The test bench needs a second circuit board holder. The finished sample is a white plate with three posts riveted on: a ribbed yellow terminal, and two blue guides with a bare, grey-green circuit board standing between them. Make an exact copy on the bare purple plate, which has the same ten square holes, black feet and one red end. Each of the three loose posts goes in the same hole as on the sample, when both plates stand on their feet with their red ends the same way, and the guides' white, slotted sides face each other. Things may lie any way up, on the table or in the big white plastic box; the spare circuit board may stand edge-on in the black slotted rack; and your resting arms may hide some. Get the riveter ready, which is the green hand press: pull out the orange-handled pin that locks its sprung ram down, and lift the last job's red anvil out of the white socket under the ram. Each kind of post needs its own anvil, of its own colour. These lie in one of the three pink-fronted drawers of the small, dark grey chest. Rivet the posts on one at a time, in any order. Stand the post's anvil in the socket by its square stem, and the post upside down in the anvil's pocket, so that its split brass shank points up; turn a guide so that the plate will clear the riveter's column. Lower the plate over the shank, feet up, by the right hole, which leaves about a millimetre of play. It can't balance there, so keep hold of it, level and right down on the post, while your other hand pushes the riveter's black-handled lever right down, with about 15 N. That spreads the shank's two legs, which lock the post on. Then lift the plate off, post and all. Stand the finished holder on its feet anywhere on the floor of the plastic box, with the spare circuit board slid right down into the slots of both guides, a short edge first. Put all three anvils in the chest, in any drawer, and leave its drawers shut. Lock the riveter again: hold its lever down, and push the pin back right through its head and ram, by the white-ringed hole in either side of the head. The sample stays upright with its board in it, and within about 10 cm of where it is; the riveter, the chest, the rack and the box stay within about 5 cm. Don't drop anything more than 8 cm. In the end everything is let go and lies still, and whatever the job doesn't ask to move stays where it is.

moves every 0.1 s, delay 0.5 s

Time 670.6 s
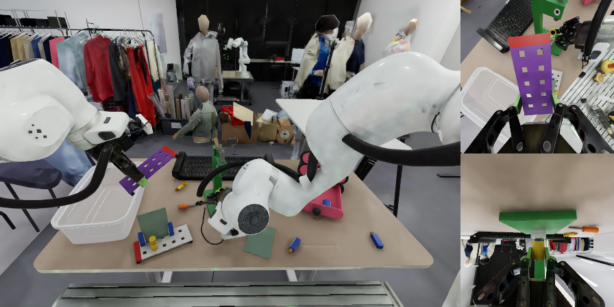C530 R496631403478551583403500474030e579516307 L438594373529591530572500430070e382522240

hold
R500501500500501500540
R500501500500501500540
R500501500500500500540
R499500500500500500540
